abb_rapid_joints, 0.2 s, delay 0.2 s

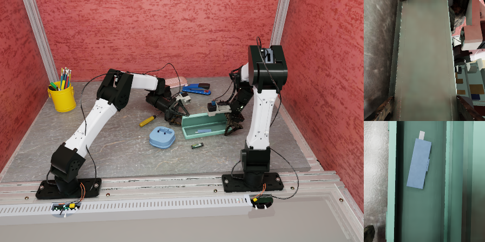R joints -5 101 58 -48 -24 -106, 291 -254 23, 0 41 -91, 98 17 8, 95. L joints -34 154 126 -74 75 26, 304 -99 52, -58 -78 -23, -31 -5 95, 66. Camera -600 -36 732, 79 -4 -61, -5 -100 0
T_ROB_R: MoveAbsJ [-4.5,101.0,57.8,-48.1,-24.3,-106.3], vmax, fine, tool0;
T_ROB_R: g_MoveTo 94.6;
T_ROB_L: MoveAbsJ [-33.7,154.2,126.2,-73.5,75.4,26.5], vmax, fine, tool0;
T_ROB_L: g_MoveTo 66.1;

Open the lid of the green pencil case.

T_ROB_R: MoveAbsJ [-10.7,99.3,65.7,-59.2,-21.1,-110.6], vmax, fine, tool0;
T_ROB_L: MoveAbsJ [-34.0,152.7,124.6,-71.6,73.0,26.3], vmax, fine, tool0;
T_ROB_L: g_MoveTo 55.8;
